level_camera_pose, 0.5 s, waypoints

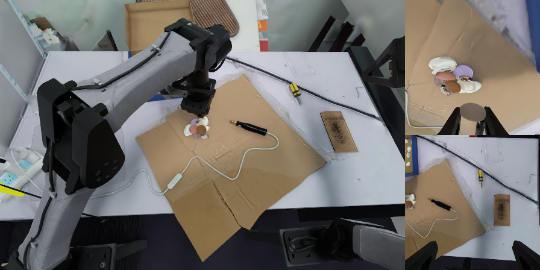R 341 248 241, -5 88 47, 100 2 9, 92. L 12 488 311, 11 99 3, 31 -6 95, 29. Camera 564, 3 90 43, 100 -3 0
R585562310495588547600502509092 L503622328511599503531494595029

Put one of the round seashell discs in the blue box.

L502617327511599503531494595026
